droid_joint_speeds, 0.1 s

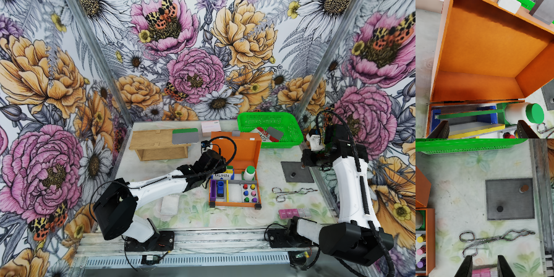R joints -19 66 74 -71 -6 -12, 250 -367 249, 46 -4 -89, -9 -100 0, 25. L joints -52 83 53 -6 -17 -48, 297 6 179, 70 -43 -58, -14 -87 48, 65. Camera -155 65 881, 65 -2 -76, -2 -100 0

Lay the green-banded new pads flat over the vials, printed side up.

[0.00, 0.00, 0.00, 0.00, 0.00, 0.00, 0.73, 0.30, -0.21, -0.56, 0.73, 0.02, -0.25, 0.30]
